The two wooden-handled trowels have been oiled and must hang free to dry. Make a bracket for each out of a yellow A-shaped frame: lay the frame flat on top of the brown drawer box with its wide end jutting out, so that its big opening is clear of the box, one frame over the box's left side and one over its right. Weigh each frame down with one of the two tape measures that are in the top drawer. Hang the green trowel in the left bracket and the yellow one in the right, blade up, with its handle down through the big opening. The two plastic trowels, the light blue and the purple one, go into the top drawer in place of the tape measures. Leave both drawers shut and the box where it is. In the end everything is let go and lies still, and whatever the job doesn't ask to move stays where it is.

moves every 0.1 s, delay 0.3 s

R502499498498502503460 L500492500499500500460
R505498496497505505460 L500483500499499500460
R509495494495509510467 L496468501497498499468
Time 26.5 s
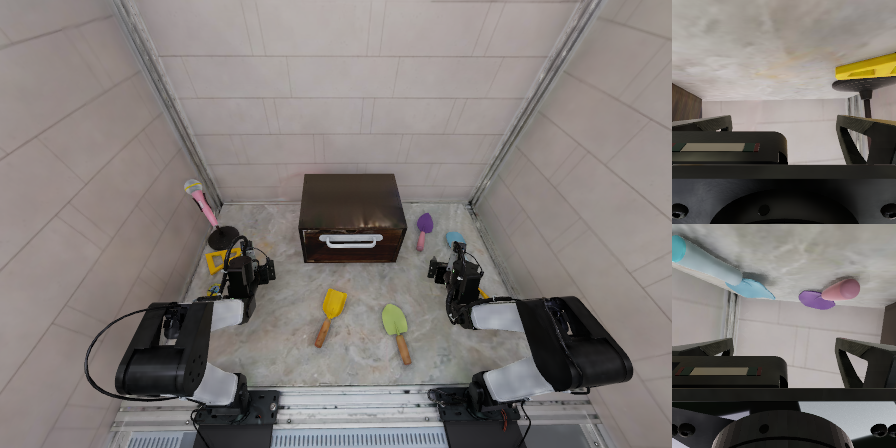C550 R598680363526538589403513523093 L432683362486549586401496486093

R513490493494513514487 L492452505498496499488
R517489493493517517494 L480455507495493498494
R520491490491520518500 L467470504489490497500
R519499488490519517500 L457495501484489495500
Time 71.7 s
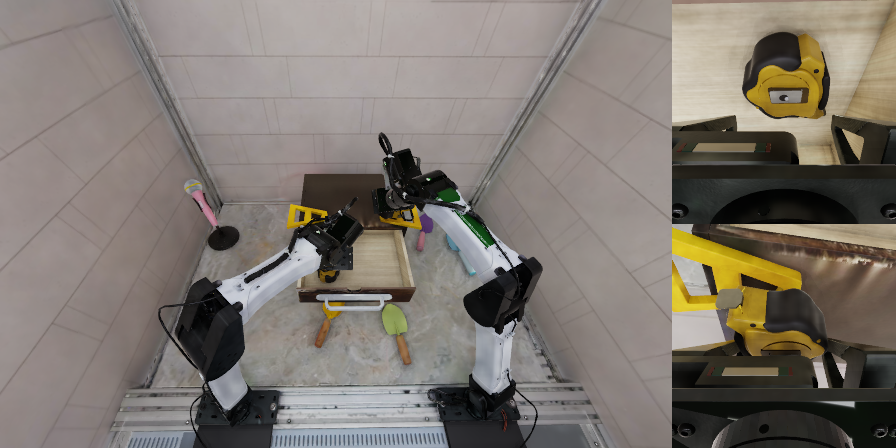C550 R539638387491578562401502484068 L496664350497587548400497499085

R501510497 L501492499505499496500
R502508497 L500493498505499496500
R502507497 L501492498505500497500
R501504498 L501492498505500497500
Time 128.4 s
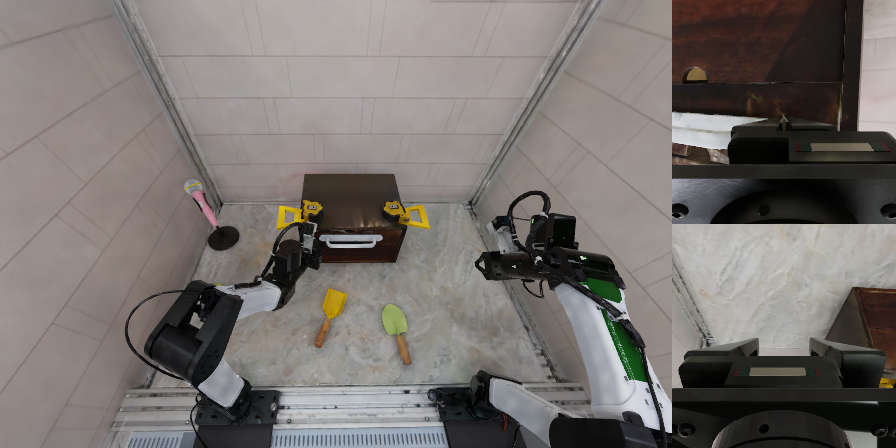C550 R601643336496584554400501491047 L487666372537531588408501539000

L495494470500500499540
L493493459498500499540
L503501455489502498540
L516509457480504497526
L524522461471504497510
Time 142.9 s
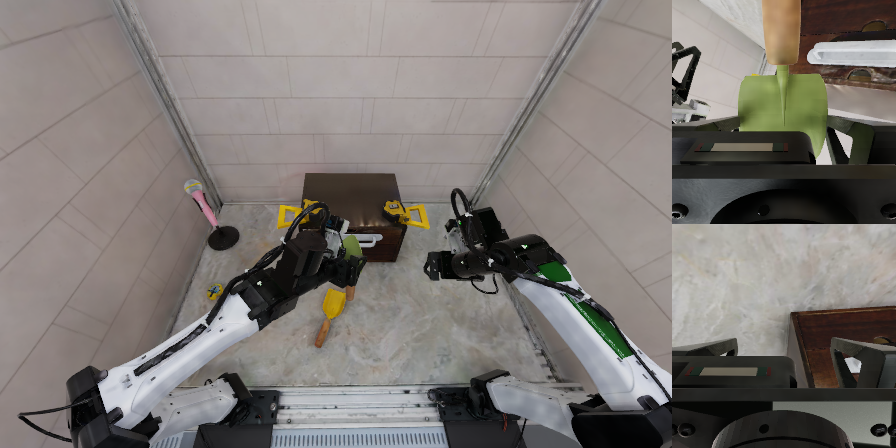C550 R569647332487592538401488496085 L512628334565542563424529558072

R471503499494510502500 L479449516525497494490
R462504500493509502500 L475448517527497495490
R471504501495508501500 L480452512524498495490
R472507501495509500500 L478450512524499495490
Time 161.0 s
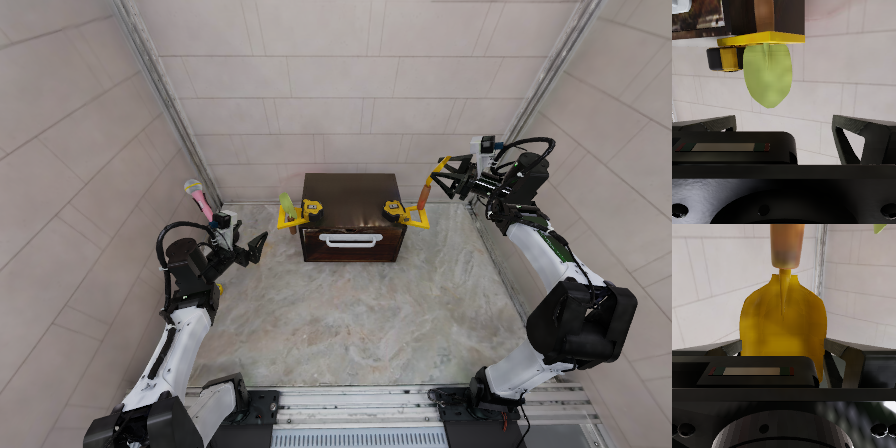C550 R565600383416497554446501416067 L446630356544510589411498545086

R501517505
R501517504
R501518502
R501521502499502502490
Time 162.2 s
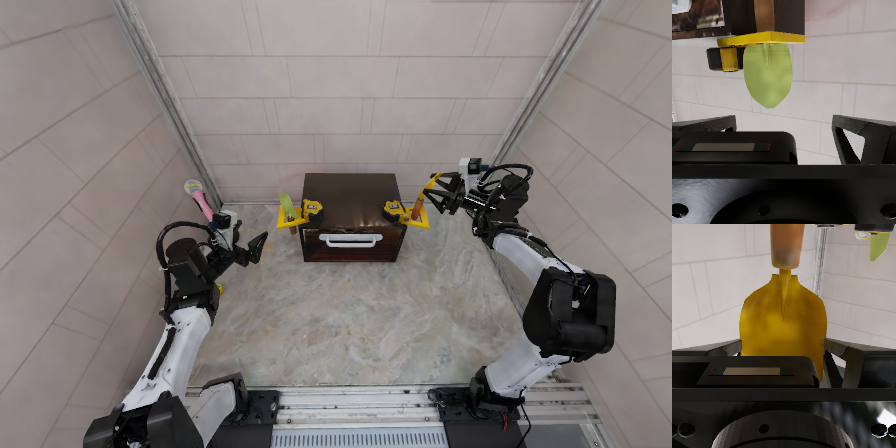C550 R565617384415495553447504415067 L446630356544510589411498545086

R501519500
R501517500
R502520500
R502517500498502502490
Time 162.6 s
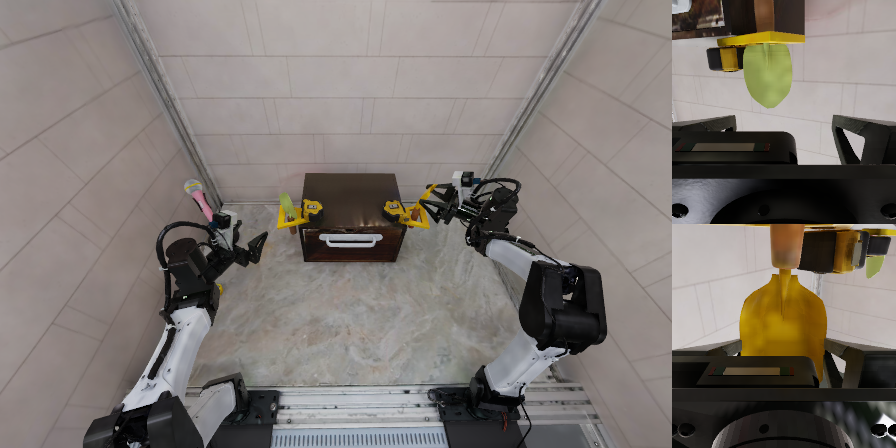C550 R565625385415496553447503415067 L446630356544510589411498545086

R502515499498502502490
R502512498498502501490
R502513498498502501490
R502513499497502501490
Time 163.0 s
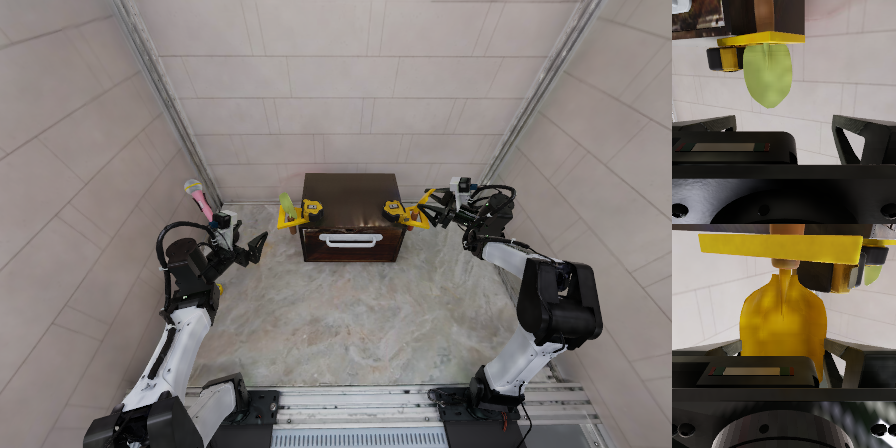C550 R565629385415495553447505415067 L446630356544510589411498545086

R502514499498502501490
R502515499498502501490
R502516498498502501490
R502513499498502501490
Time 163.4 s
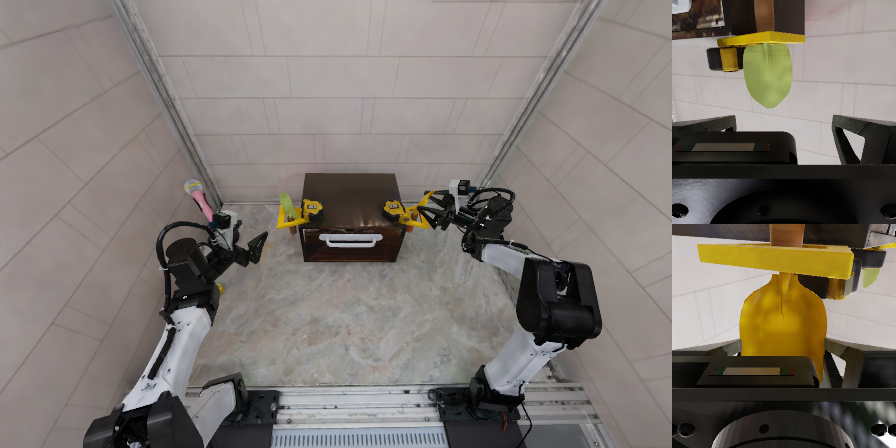C550 R565631384415495553447505415067 L446630356544510589411498545086

R502509499498502501490
R502507500498502501490
R502506500498502501490
R502506500498502501490
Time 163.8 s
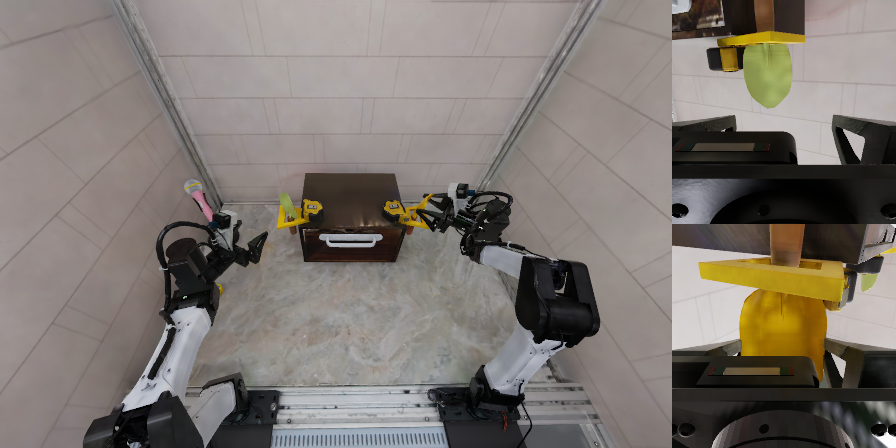C550 R564633384415495553447504415067 L446630356544510589411498545086

R502507500498502501490
R502506500498502501490
R502504500
R502502500
R501500500
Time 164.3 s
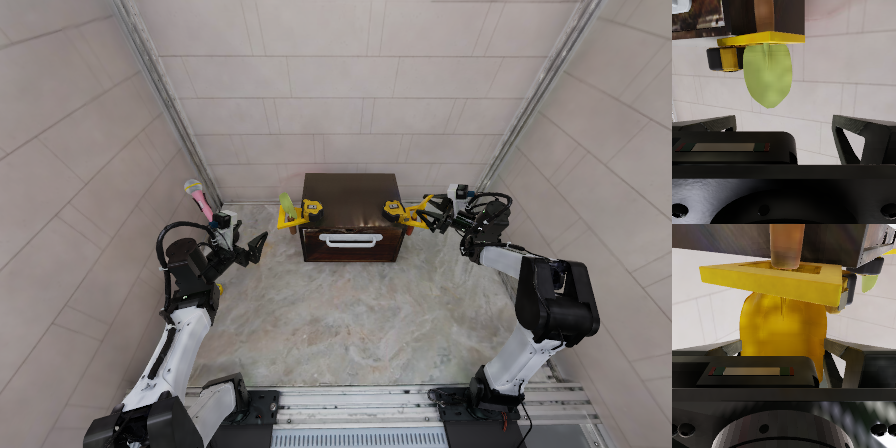C550 R565634383416495553446504416067 L446630356544510589411498545086

hold
hold
R501500500500500500520
R501500500500500500520
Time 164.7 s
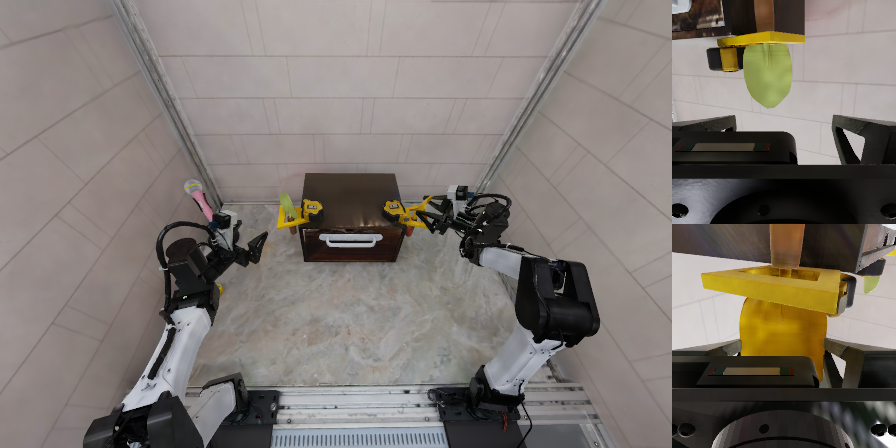C550 R565635383416495554446503416067 L446630356544510589411498545086

R501500500500500500518
hold
hold
hold
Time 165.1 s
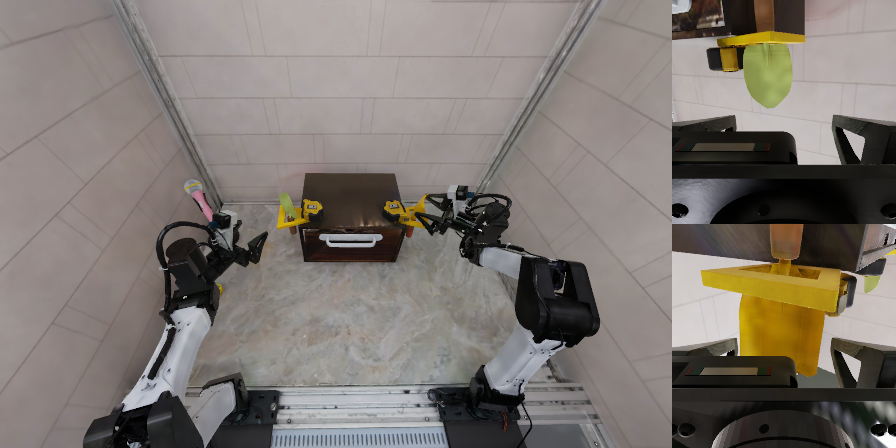C550 R565635383416495554445503416085 L446630356544510589411498545086

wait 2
R506500496
R513498491
R520497486
R525492482
R528484475503501500500
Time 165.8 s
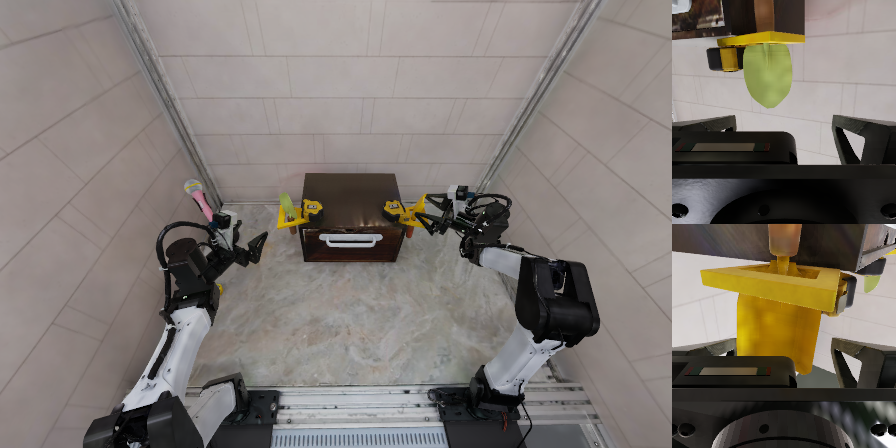C550 R565635383416495554445502416086 L446630356544510589411498545086

R528478469505502499500
R529476465505504498500
R528477466505505498500
R522482471504504498500
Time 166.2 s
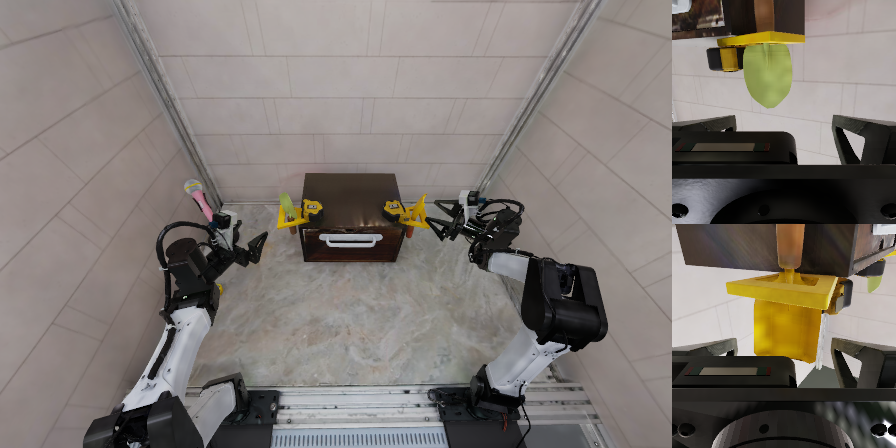C550 R576637378419496558442497419086 L446630356544510589411498545086

R517486475503503499500
R513489480503502499500
R512489481503502499500
R510488484503502498500
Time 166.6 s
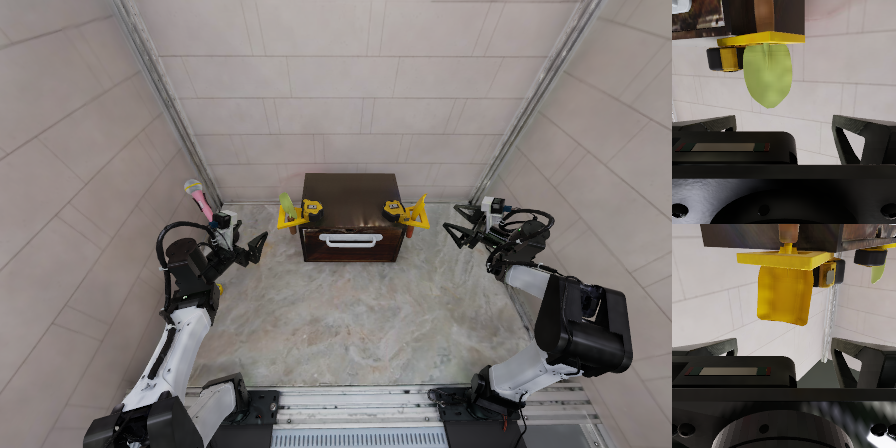C550 R584633371423495563437500423086 L446630356544510589411498545086

R508488485503502498500
R504489488503501498500
R504492489
R504493490
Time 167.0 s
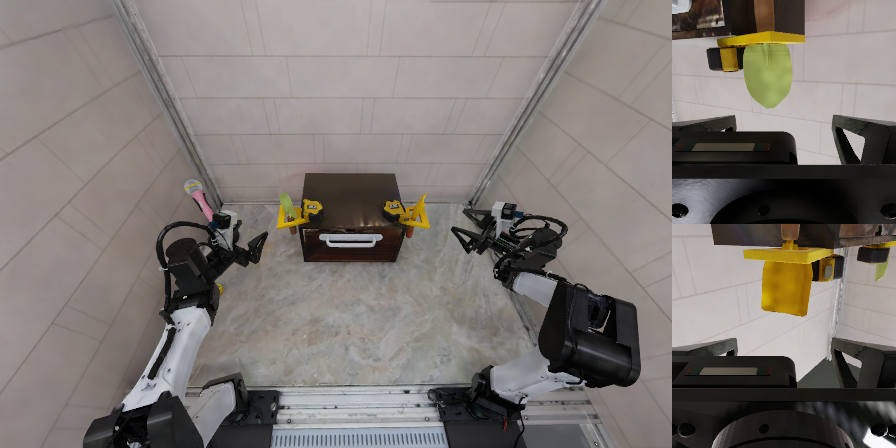C550 R588632367425495566434500425086 L446630356544510589411498545086

R505493489502501499500
R505491488
R503490490503501498500
R502490492503500498500
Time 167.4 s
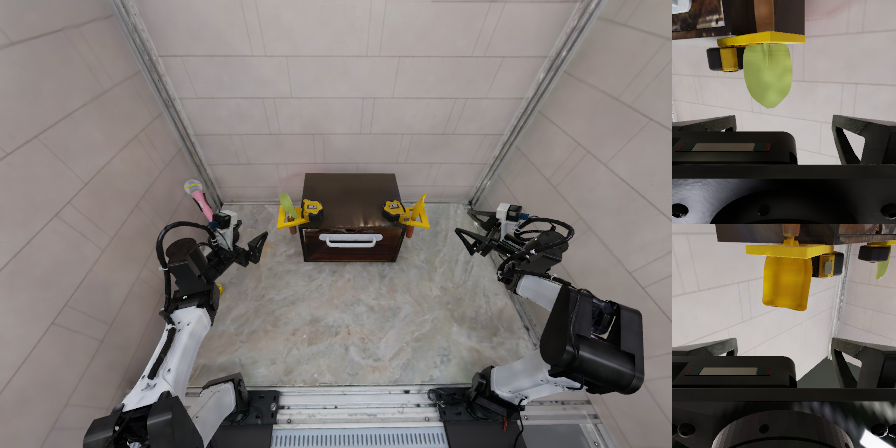C550 R590632365426495567433500426086 L446630356544510589411498545086

R500491494
R499493494
R499493495
R499493495
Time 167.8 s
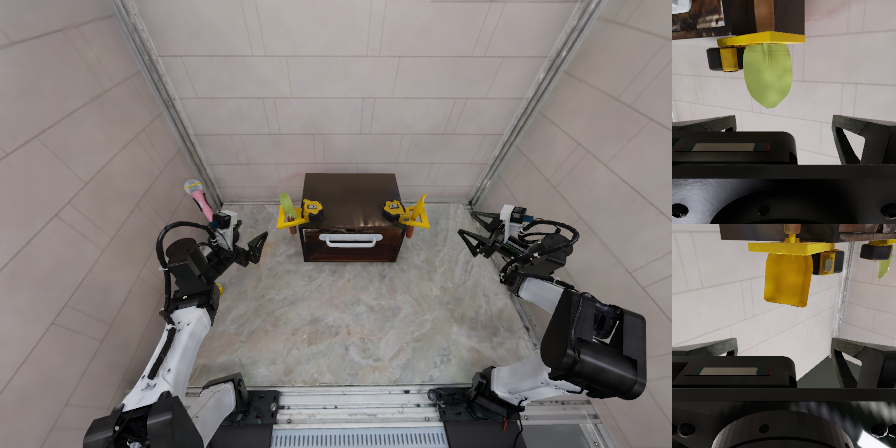C550 R592631363427495568432501427086 L446630356544510589411498545086

R500494496
R500497497
hold
hold
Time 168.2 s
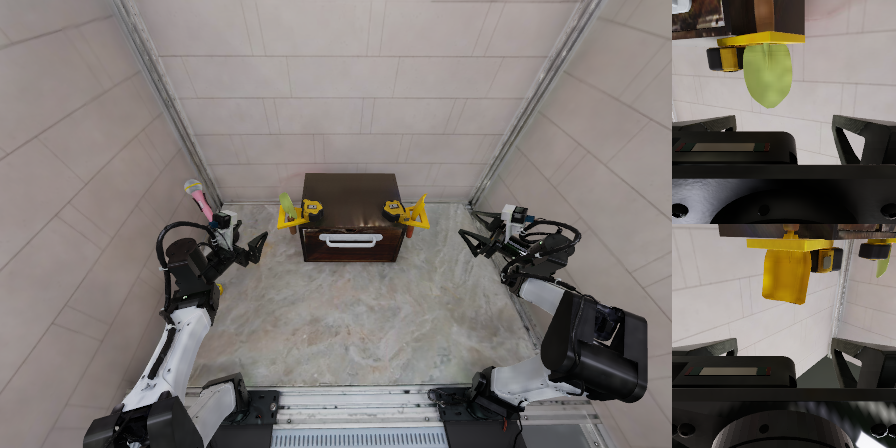C550 R591630363427495568432502427086 L446630356544510589411498545086

hold
hold
hold
hold
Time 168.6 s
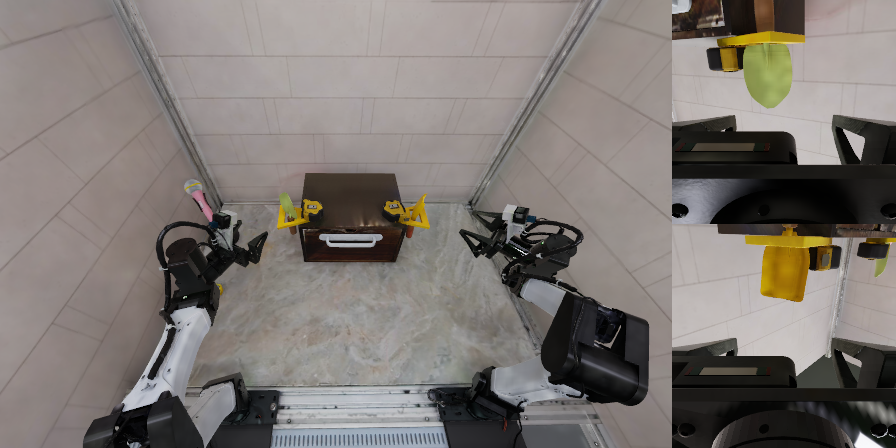C550 R591629362427495568432503427086 L446630356544510589411498545086

hold
hold
hold
hold
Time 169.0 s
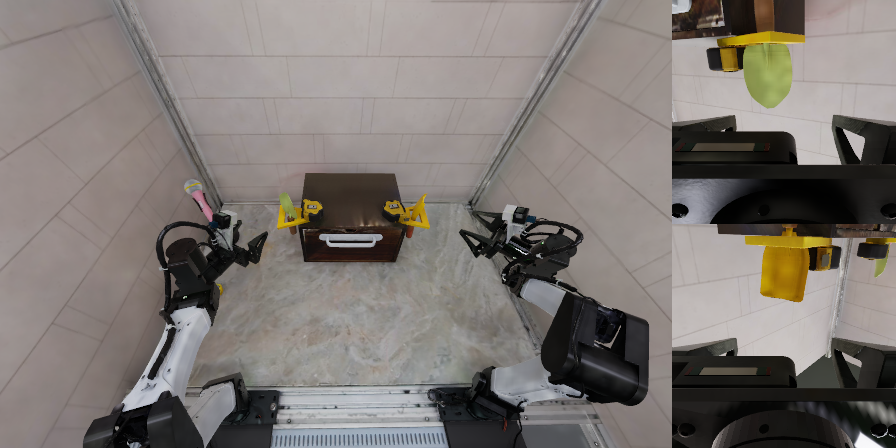C550 R591629362427495568432503427086 L446630356544510589411498545086

hold
hold
hold
hold
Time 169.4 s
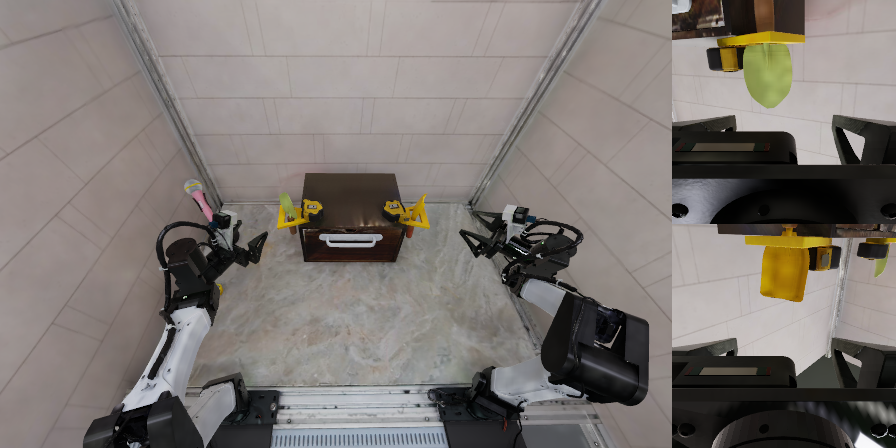C550 R591629362427495568432503427086 L446630356544510589411498545086

done
